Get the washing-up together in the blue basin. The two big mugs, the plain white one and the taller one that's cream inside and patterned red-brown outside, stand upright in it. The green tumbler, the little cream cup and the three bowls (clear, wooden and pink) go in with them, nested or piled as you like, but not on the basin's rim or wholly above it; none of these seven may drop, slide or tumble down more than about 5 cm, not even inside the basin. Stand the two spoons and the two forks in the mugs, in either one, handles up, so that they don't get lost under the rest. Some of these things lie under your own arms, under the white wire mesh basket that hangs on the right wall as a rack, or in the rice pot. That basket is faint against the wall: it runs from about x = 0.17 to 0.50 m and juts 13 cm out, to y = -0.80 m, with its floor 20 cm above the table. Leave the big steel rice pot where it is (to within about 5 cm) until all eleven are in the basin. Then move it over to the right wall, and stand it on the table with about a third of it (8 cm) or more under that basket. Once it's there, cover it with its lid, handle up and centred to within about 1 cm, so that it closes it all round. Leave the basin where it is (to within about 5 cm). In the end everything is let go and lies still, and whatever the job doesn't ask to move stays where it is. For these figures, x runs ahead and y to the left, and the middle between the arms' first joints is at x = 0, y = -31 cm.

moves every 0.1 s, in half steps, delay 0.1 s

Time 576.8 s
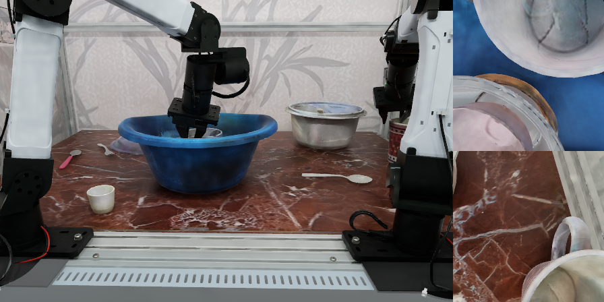C518 R613549463525581553596488473038 L480554421481594527598521498016

R498510500
R498504502
hold
hold
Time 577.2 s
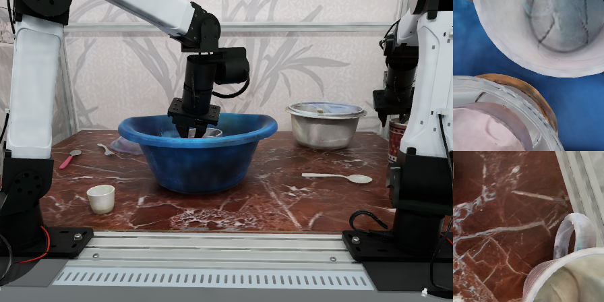C518 R613550464525581553595488472038 L480554421481594527598521498016

hold
hold
R500500498498500500462
R500500498498500500462
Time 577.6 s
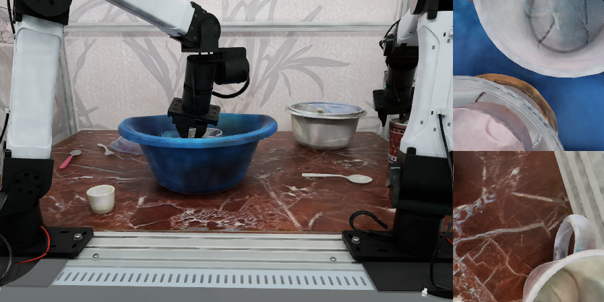C518 R613550464525581553595489472016 L480554421481594527598521498016

R500500498498500500484
R500500498498500500492
R500500498498500500492
R498500498498500500492
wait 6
L495476487496496503540
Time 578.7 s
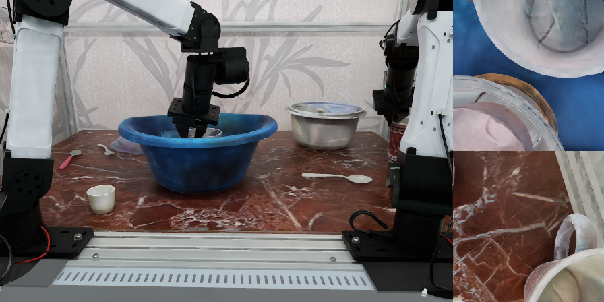C518 R613550464525581553595489472009 L480554421481594527598521498016

L492450473495494505540
R486488491496506501492 L494430460492488502540
R472476483493510504492 L493424446490482500520
R468472482493512504492 L487436446487480498510
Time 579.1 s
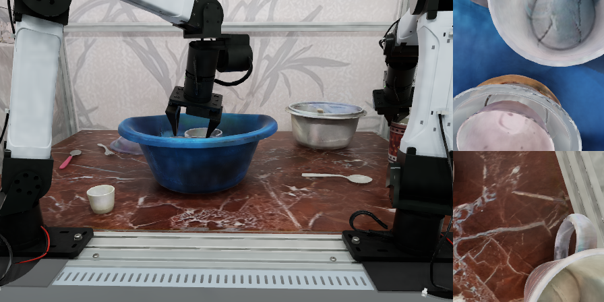C518 R612550463525583550595489471009 L482545418481595526598520501074

R442446483497512505492 L472432444484472493500
R418420488501510506492 L458428445483464485500
R410406488506508507492 L449434449484464483500
R417394494511508504492 L446444456486464480500
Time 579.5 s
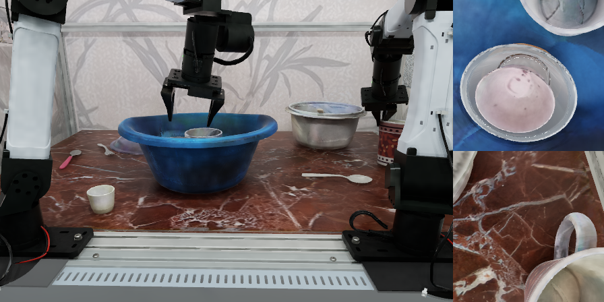C518 R599548460520589540595492470009 L480536412483597519598515511074

R436386499518510500492 L443460462486466482500
R466398503520510496492 L457480470487474488500
R463404499520510496492 L457492468486474491500
R458406494518508496492 L452500467484474491500
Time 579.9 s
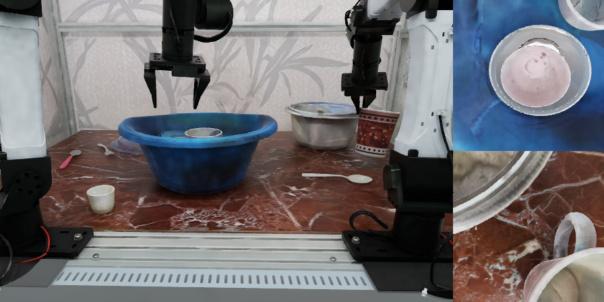C518 R588540458518590539594496467009 L474530410489598515597507524074

R444398493518506498492 L444500466484470489500
R457404499522504498492 L455496470488476490500
R458402494522506500492 L457496468487476488500
R457406490520506500492 L454502466487476488500
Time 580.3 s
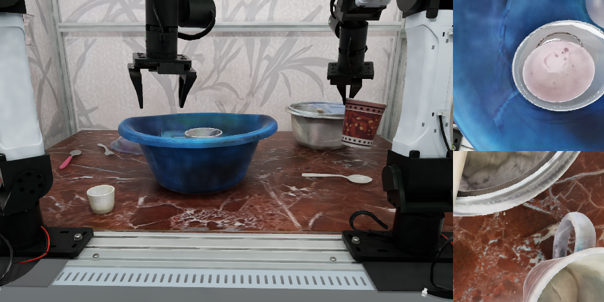C518 R578533456515591538594498467009 L468529407492599509594504535074

R446402486518506500492 L446506466485472487500
R454410493520504500492 L460504471487476488500
R455414489521504502492 L463504471489476488500
R454416485519506502492 L461510467487476488500
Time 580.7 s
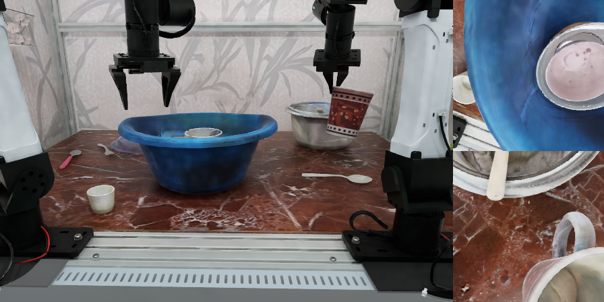C518 R567526454512592538595501467009 L461529405496600505589501545074

R445410482519504504492 L452514465485474487500
R455418489519502504492 L464508473489478486500
R455424491519504504492 L466508472489478486500
R453430487515504503492 L465512470489478486500
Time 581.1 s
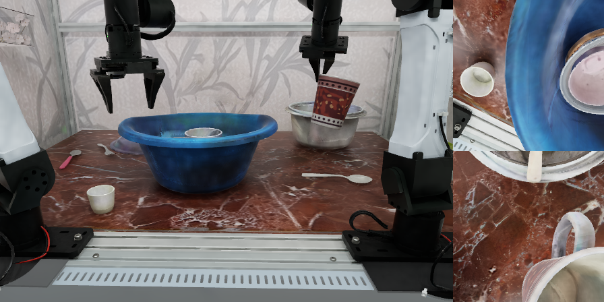C518 R558519450509591540594505467009 L455530402501600501583499555074

R440426486515504505492 L457518470487474486500
R450440494515502503492 L468512474491480487500
R452450495515504503492 L472514475491480487500
R452452495513506502492 L472518475491478486500
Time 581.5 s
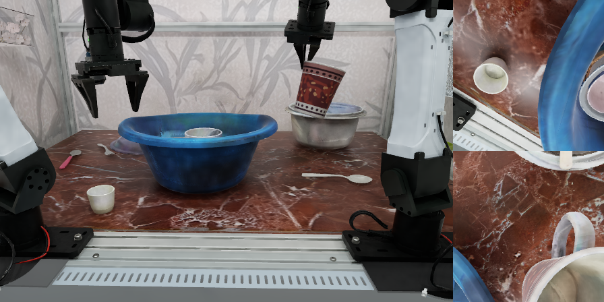C518 R547512447505591541595509469009 L448532400505600498576497565074

R440442496515506503492 L464522475489474486500
R453446499517504503492 L475516478491480487500
R453450497519504502492 L484520481493482487500
R452454493518506500492 L488526480493480485500
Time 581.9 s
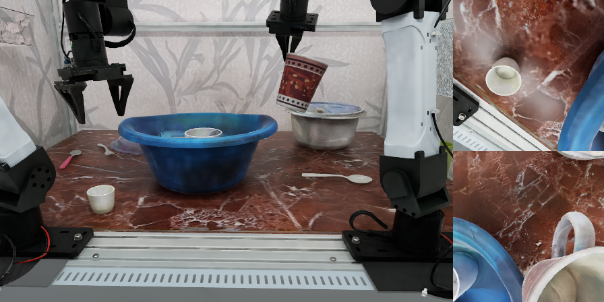C518 R537507444502591542594512469009 L443534398510599496566497575074

R440450496521508502492 L482532479493474485500
R449456500519506502492 L491522484495480487500
R452462493519506502492 L497526486495482487500
R453468487518508500492 L500532488495480487500
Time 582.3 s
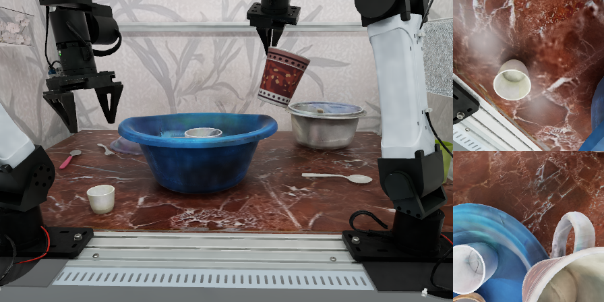C518 R526504442501590544594514469009 L439538396514599495558496582074

R442468483520508498492 L497542486493476487500
R451468490520506500492 L500530488496480489500
R455484489520506498492 L504528491495482487500
R460498484519506492492 L506532491495482487500
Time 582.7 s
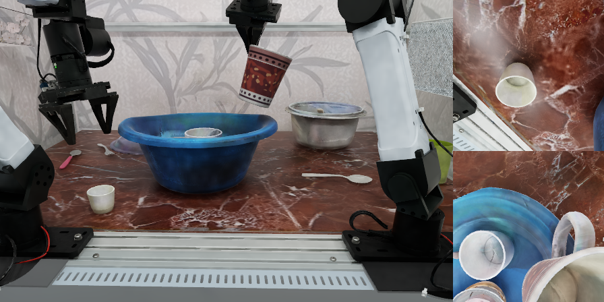C518 R515503437501589546594515470009 L438543395517598494550497587074

R455506480518506490492 L506538489493480487500
R446528486515502485492 L510536488494482489500
R448546496515504483492 L510532490496482489500
R456554505514506481492 L511530492496482489500
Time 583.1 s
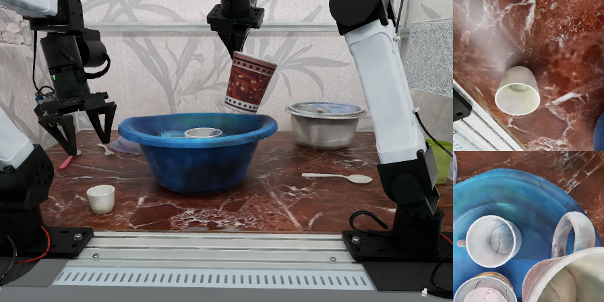C518 R505509431506588546595509471009 L438548394520598492543498590074

R470534514517506484492 L509524492496484489500
R469532517520504488492 L511522492496486491500
R469536519520502486492 L510522490496488491500
R467548517519502482492 L512526487496488491500
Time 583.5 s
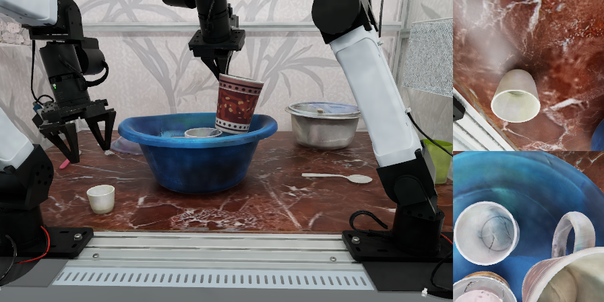C518 R499519430513588546595501470009 L438551394523597492538499592074

R471538518517500484492 L510520488496490491500
R475544515518500486492 L510518490496488491500
R478544515518498486492 L510518490496488491500
R478550515517498484492 L510522488496488491500
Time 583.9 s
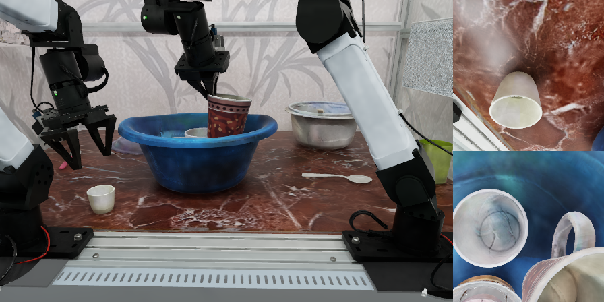C518 R494530429519587546595495470009 L439554393524597492536499593074

R479540517516498487492 L510518488496490491500
R487540517516498489492 L510516488496490493500
R497530517516496491492 L510516490496490493500
R499526516515496493492 L510516488494490493500
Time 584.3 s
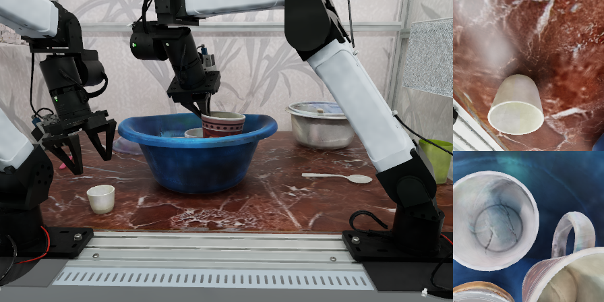C518 R491540429524586546595490470009 L439556393525596492533499594074

R499516516515496495492 L509516486494492493500
R499500516516496497492 L508512488496494493500
R501500516515496495492 L507512486496494493500
R503498516515496495492 L508510488496494493500
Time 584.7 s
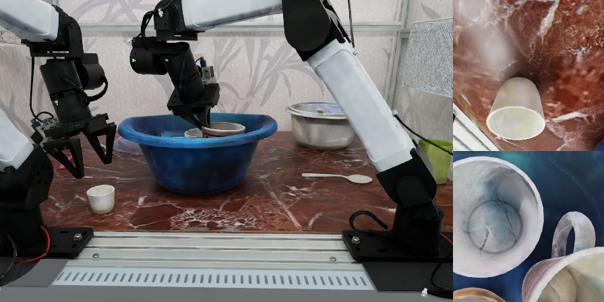C518 R491545429524585546595489471009 L439557393526596492532500595074

R505500515515496495492 L507510486494494493500
R505502513513496495492 L507510486494492493500
R507500513513496495492 L507512486494492493500
R507496513513496495492 L507512486494492493500
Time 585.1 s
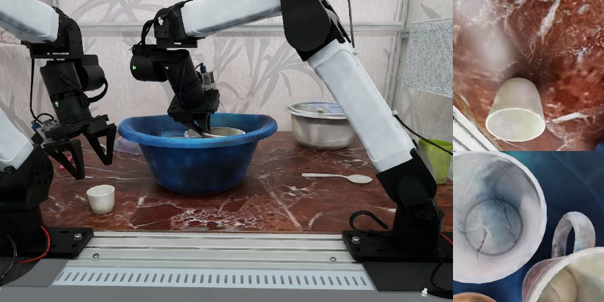C518 R491548429525585546595488471009 L440558392527596491531500595074

R507494513513496495492 L507510486494494493500
R507492515513496495492 L508508488496494493500
R507492513512496498492 L507508486494494493500
R505490513510498498492 L505508487494494493500
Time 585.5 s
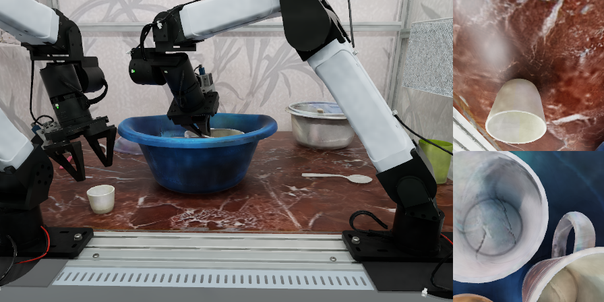C518 R491549429525584548595488471009 L440559392527596491530500595074

R505492513510498498492 L505506487495494495500
R505490513510498498492 L506504489497496495500
R505490513510498498492 L505500495
R505490513510498498492 L504500497
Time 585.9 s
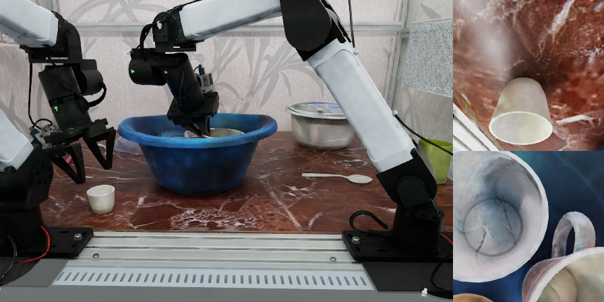C518 R491549429525584548595488472009 L440559391530595491528501596074

R505492513508498498492
R504492511506498499492
R506490511
R506492509
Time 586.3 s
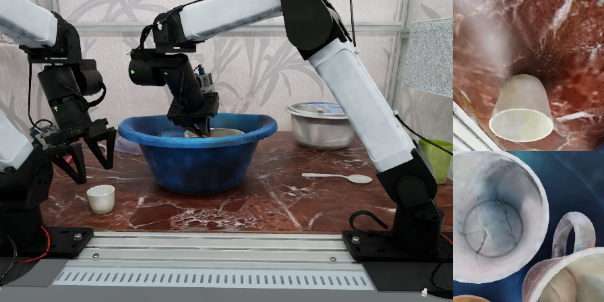C518 R491549429525583549595488472009 L441559391530595490528501596074

R506490509506500499514 L505516497
R506492509506500499513 L513530495502498500500
R506490509504500499510 L518536496
R504492499 L517526503
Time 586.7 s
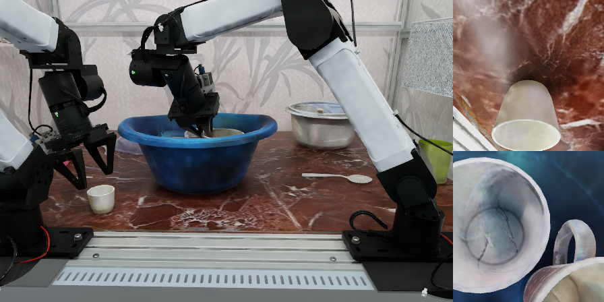C518 R491549431526581552595488471021 L442563389530595489527503596074

R499492494 L512518510506498499500
R496494491 L510516508
R496494493 L507518505
R498494492 L507518503
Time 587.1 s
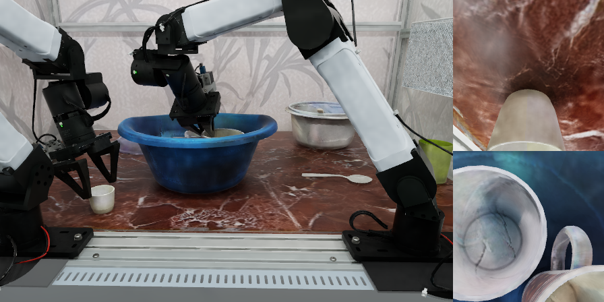C518 R492548432526581553595488471021 L443567389530595490526501597074

R499496494 L507516503
R499500494 L506516501500502500500
R499502494 L506512501
R499502496 L504508501
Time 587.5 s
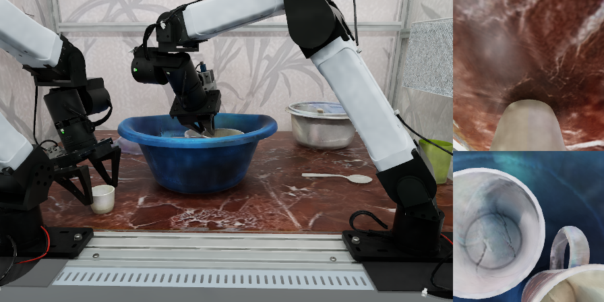C518 R492547431525581552595488472021 L443569389530595491526501597074

L504504501
L504502501
L504502499
hold
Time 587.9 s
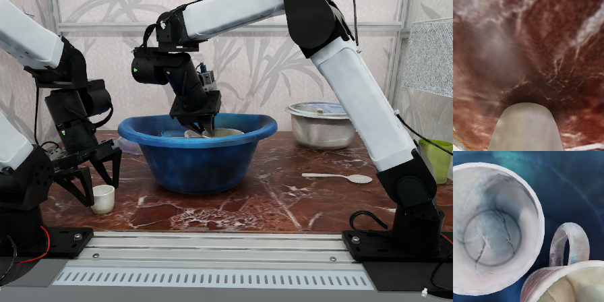C518 R492548431525582551595488472021 L443569389531595491526501597074

hold
hold
hold
hold
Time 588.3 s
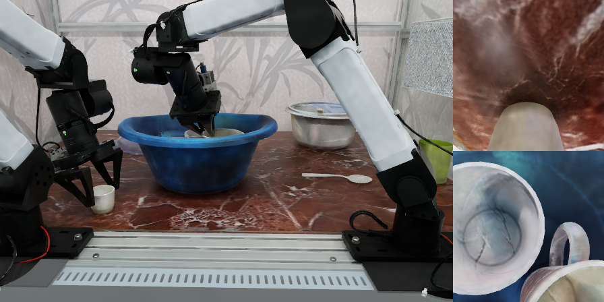C518 R492548431525582551595488472021 L444570389530595490527501596074

L495476497498502500500
L491452494
L488432500
L489422508504502499500
L490446502
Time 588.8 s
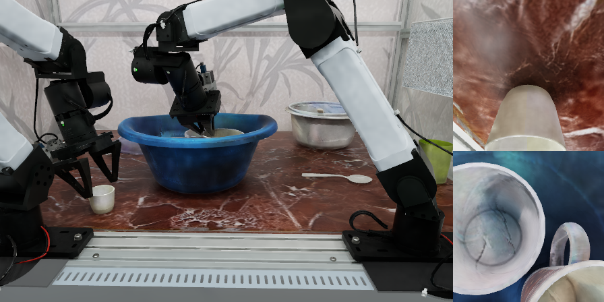C518 R492548431525582551595488472021 L443562390531595491526501597074

L493470493
L494486489
L495488495
L496488501
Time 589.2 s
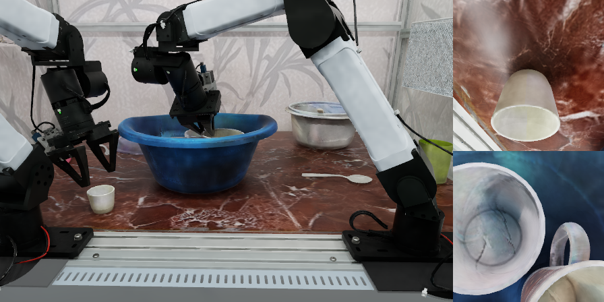C518 R492548431525582551595488472021 L443560389530595489526502596074

L496488503
L498488502
L499492504
L498496502
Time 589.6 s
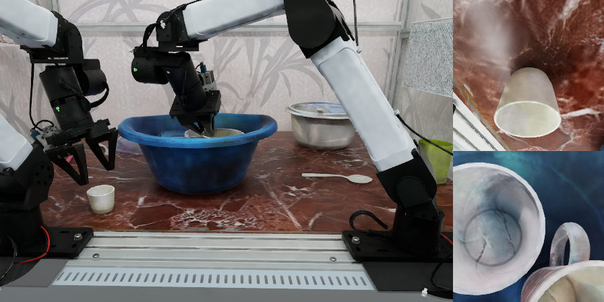C518 R492548431525582551595488472021 L442559389530595490527501596074

hold
hold
hold
hold
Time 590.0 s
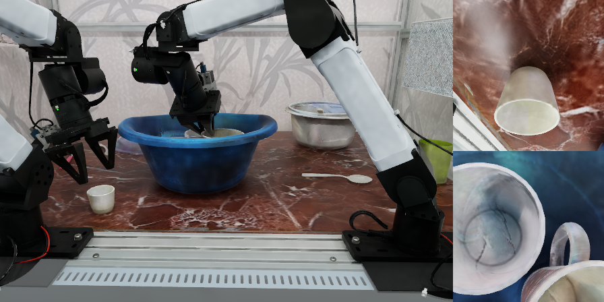C518 R492548431525582551595488472021 L442558389530595490528501596074

L503518504
L507532505502498500500
L507544507
L507544503
L507538503
L506532501
